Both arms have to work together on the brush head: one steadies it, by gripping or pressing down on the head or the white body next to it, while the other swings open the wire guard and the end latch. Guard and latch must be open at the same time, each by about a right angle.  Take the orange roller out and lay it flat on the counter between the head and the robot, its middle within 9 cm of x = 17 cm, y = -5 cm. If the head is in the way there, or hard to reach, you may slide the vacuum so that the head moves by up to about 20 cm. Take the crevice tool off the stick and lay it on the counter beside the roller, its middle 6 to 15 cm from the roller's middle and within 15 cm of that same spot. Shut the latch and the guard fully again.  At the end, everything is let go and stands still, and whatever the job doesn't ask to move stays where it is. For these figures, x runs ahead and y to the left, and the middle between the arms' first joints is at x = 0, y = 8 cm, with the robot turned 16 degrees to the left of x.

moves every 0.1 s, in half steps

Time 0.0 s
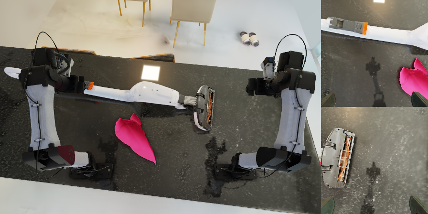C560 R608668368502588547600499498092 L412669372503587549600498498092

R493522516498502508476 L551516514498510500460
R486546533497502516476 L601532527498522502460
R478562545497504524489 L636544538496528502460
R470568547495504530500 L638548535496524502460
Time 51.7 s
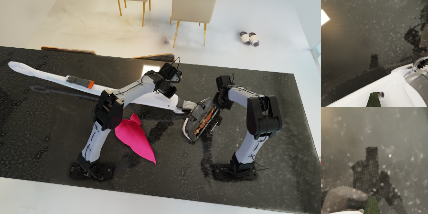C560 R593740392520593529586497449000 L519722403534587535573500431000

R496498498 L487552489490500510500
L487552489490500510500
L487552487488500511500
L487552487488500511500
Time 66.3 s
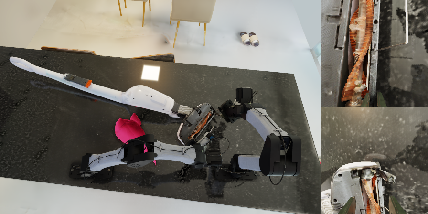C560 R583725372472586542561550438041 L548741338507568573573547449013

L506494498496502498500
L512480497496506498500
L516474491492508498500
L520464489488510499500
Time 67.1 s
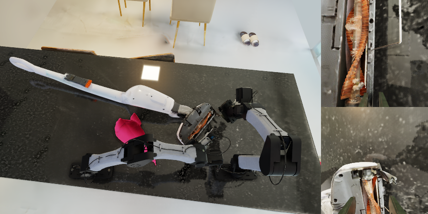C560 R583725372472586542561550438041 L548740337506571570570547446013

L516472497496504494500
L516472497496504492500
L512476497498504494500
L510478498500502494500
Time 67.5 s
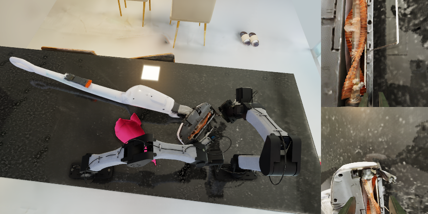C560 R583725372472586542561550438041 L548740337507572569569547444013

L510478498500500492500
L510480500498500492500
L508480500500500492500
L508480500
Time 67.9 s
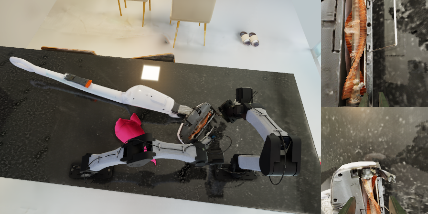C560 R583725372472586542561550438041 L550738337509573568570544444013

L502486500
hold
L496506500
L496508500
L494508502
L494508502
L494506502
L494506502
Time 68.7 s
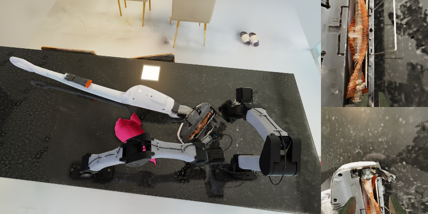C560 R583725372472586542561550438041 L550736337511573568571542444013

L494508502
L496508502
L496508500
L496508500
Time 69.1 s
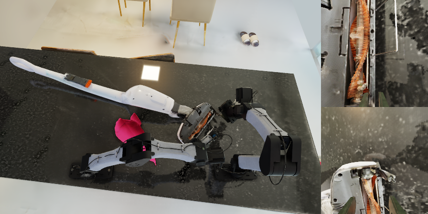C560 R583725372472586542561550438041 L550736337511572569571543444013

L496508500
L494506502498500504531
L492504504498500504531
L492500504498500504515
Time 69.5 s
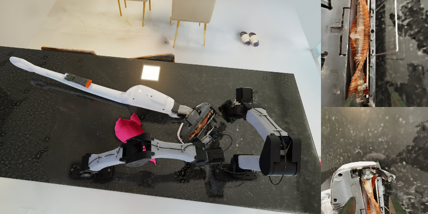C560 R583725372472586542561550438041 L550736337510572569571543444043

L490498506
L488494509
L488492511
L490488510
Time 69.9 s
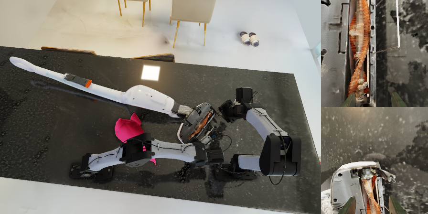C560 R583725372472586542561550438041 L549737337509572569570544444043

L494484510
L494484510
L496482508
L496482508
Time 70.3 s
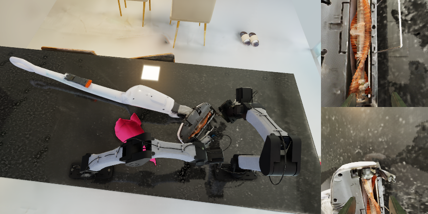C560 R583725372472586542561550438041 L549737338509572569570545444043

L498482506
L498488502
hold
L498504498
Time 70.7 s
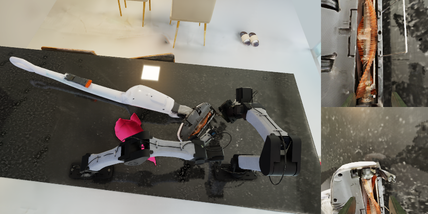C560 R583725372472586542561550438041 L549734339510572569571544444043

L500508498
L500506498
L500506498
L500504500
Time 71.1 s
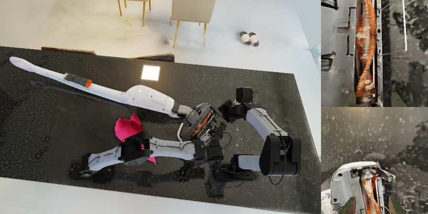C560 R583725372472586542561550438041 L548734338509573568570544444043

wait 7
L498510504
L494516508
L492520510
L492518508502500502500
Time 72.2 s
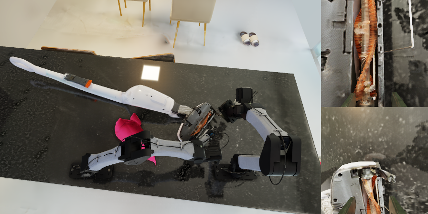C560 R583725372472586542561550438041 L547738339508573568570545444043

L494510506
L492514506500498502500
L488522509
L482528511
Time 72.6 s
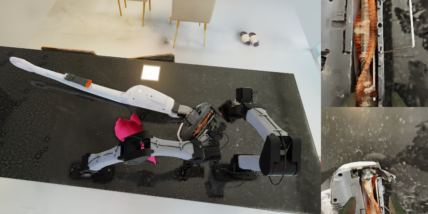C560 R583725372472586542561550438041 L547738340509572569570544444043

L479536513
L473544513500498506500
L475544513498498508500
L473550513496498510500
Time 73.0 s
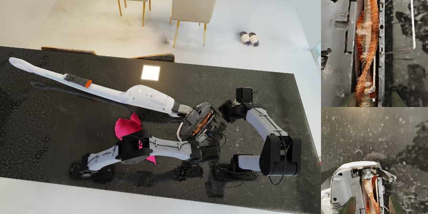C560 R583725372472586542561550438041 L546738340512570570571543445043

L471554513496498510500
L469558514494496510500
L467562514493496512500
L465568514493496512500
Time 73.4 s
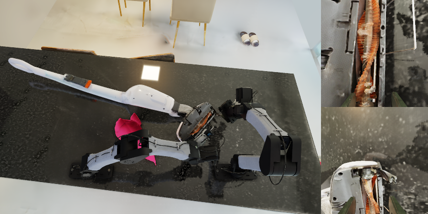C560 R583725372472586542561550438041 L546738341513569571571544445044

L463570514493496512500
L465570514491496514500
L466570510489496517500
L468570508489496515500
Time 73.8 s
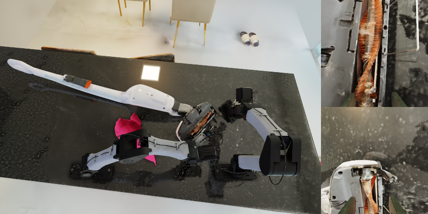C560 R583725372472586542561550438041 L545738342513568573572544446044

L470568505489496515500
L470568505489496515500
L470568505489496515500
L470568505489496515500
L470568505489496515500
L470568505489496515500
L470568505489496515491
L470568505489496515491
L472570503487496515486
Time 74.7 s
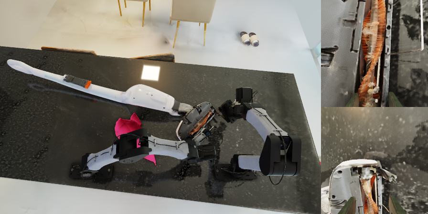C560 R583725372472586542561550438041 L544738343512567574572545447034

L474572499485498513491
L476570499485498513494
L474570499485496513495
L474570499485496513495
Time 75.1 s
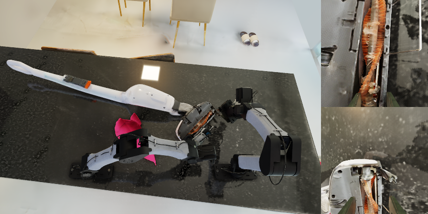C560 R583725372472586542561550438041 L544738343512567574571546447031

L476570499484496511500
L476570499484496511506
L474570499485496513500
L476570499485496513500
L476570499484496511500
L478570499484496511500
L476570499484496511500
L476570499485496513500
L474570499485496513500
L476570499484496511490
L478570499484496511490
L476570497484496511493
L476572497484496511500
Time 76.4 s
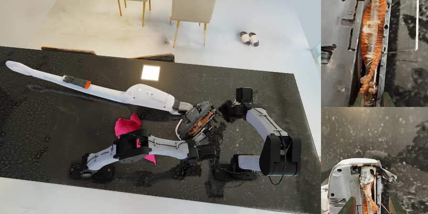C560 R583725372472586542561550438041 L544738343512566574571547447024

L476572497484496511500
L476572497484496511500
L476572497484496511500
L476572497484496511500
L476572497484496511500
L476572497484496511500
L476572497484496511500
L476572497484496511500
L476572497484496511500
L476572497484496511500
L476572497484496511500
R475510489 L476572497484496511500
R449520480500498500500 L476572497484496511500
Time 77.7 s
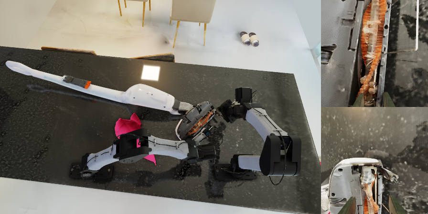C560 R581726372472586542561550439041 L544738343512566574571547447024

R437532473498498500500 L476572497484496511500
R444538469 L476572497484496511500
R469528477496506500500 L476572497484496511500
R487526487496508498500 L476572497484496511500
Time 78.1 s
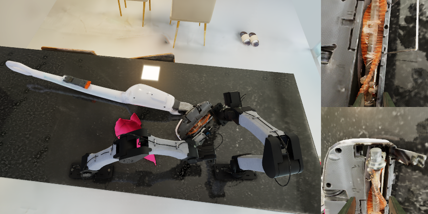C560 R572729370470586541562551440041 L544738343512566574571547447024

R494530494498506498500 L476572497484496511500
R492536496 L476572497484496511500
R494544494494502496500 L476572497484496511500
R494542492494502496500 L476572497484496511500
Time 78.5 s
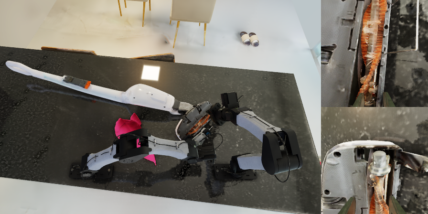C560 R570732372470585543561552440041 L544738343512566574571547447024

R494540490494502496500 L476572497484496511500
R497532486494502496500 L476572497484496511500
R497530486494502496500 L476572497484496511500
R495532486 L476572497484496511500
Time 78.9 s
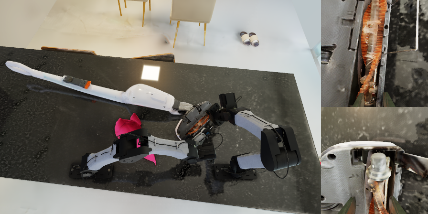C560 R570734372470585543561551440041 L544738343512566574571547447024

R495534486494500496500 L476572495484496511500
R493538482492500496500 L478572493484498511500
R493544478492500496500 L479572489484498511500
R495544476490500496500 L479572487484498511500
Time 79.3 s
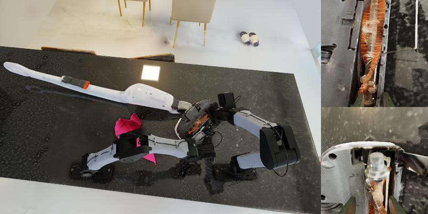C560 R568734374470584546561553441041 L543738345511566574571547448023

R499544470488500497500 L481572485482498511500
R500544466486500495500 L481572483482500511500
R500544466486498495500 L483570483482500509500
R500544466486498495500 L483570483482500511500
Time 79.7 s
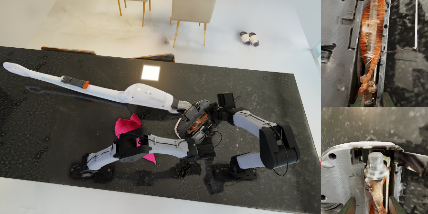C560 R568734375470583546560554441042 L543738345511566574572547448023

R500544466486498495500 L483570483482500511500
R500544466486498495500 L483570483482500511500
R500544466486498495500 L483570483482500511500
R500544466486498495500 L483570483482500511500
R500544466486498495460 L483570483482500511500
R500544466486498495460 L483570483482500511500
R498536468488498497472 L485570481482500511500
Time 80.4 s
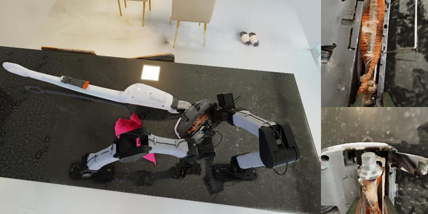C560 R568735375472584546560553440029 L543738346510566574572547449023

R496534468488496499472 L485570481482500511500
R496534468488496499472 L485570481482500509500
R497532470488496499490 L485570481482500509500
R499532470488496497490 L485570481482500509500
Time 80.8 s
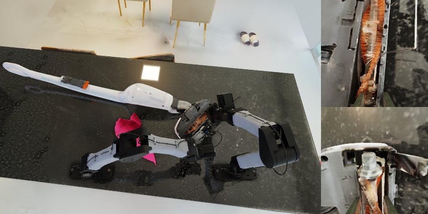C560 R569735375472584546560553440029 L543738346510566575572547449023

R497532470488496497490 L483572481482500511500
R497530470488496499490 L483570481482500511500
R497530470488496499490 L483572481482500511500
R497530470488496499490 L483572481482500511500
R497530470488496499490 L483570481482500511500
R497530470488494499490 L483572481482500511500
R497522476492496498490 L485570481482500511500
R499514484494498498490 L485570481482500511500
R500506492498498500490 L489552486486500507500
R500498498500500500490 L494534490492500504500
L498518492496500502500
L502500494500500500500
L507484488
L515468479
L519456477496498494500
L523446481495494484500
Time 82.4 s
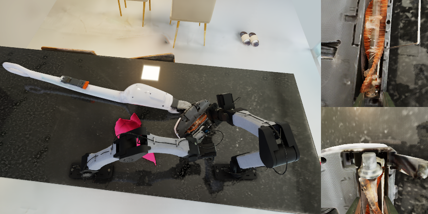C560 R568736374472584546559553439029 L541736344506569572570548448023

L519448487487490471500
L514448491478488463500
L502440498474484457500
L496432508472482453500
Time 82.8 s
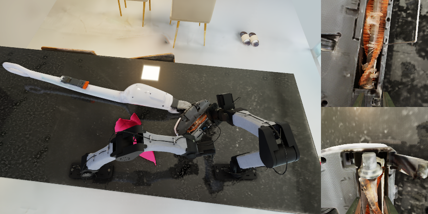C560 R568736374472584546559553439029 L540734343511576564578533447023

L491436514470480453500
L488444511468480455500
L490448506468482457500
L492450504468482457500
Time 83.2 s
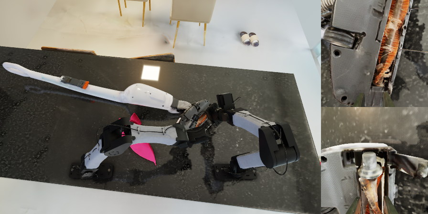C560 R568735374472584546559553439028 L537730345518582554587512452023

L492448504468482455500
L490446506466482456500
L490446506466482458500
L492446506466482458500
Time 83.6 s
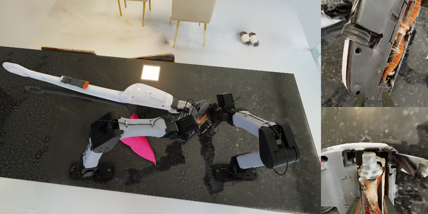C560 R568735374472584546560553439028 L532726348530587539592485463023

L494448502468484459500
L496452500472486463500
L500454500478488467500
L506460498487492475500
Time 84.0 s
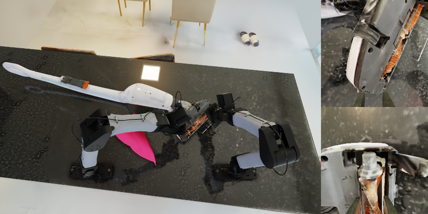C560 R568735374472584546560553439028 L529723349540587530591467474023

L504460498487494479500
L504460502487494479500
L500456508487492475500
L500454508487490473500
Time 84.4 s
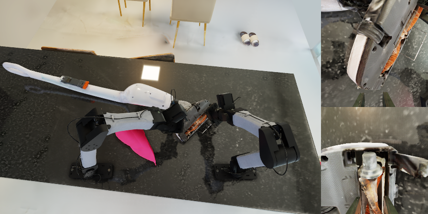C560 R568735374472584546560553440028 L528722349545586524589459480023

L504458504491494478500
L508462500497496484500
L512466499501498488500
L510466500504498490500
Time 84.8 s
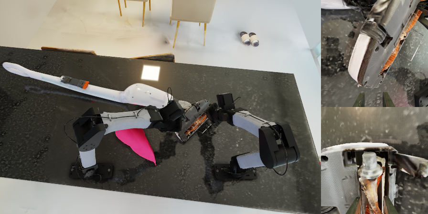C560 R568735374472584546560553440028 L527722349547585522588455484023

L512466501504498490500
L512466501504500490500
L510470502504500492500
L508478502504500494500
